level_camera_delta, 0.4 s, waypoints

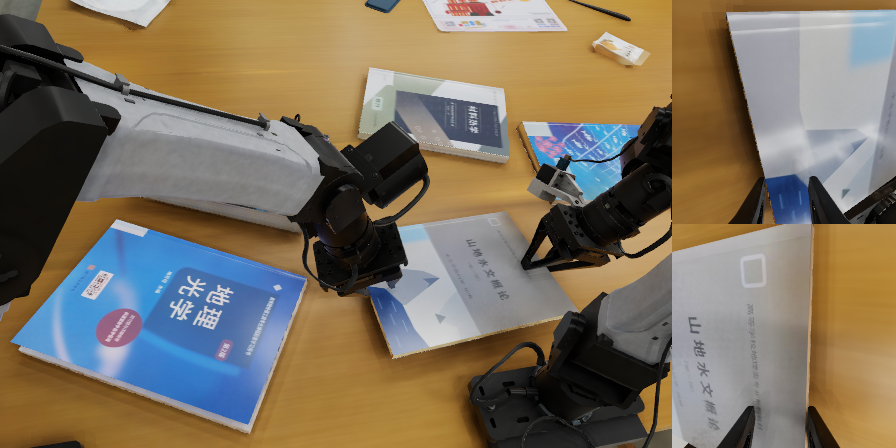R 339 538 355, -40 92 -4, 90 40 16, 39. L 103 527 303, 41 91 4, 90 -41 16, 33. Camera 567, 8 80 60, 100 -9 0

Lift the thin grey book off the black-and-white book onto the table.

R477499477492501514499 L525488513508501487499
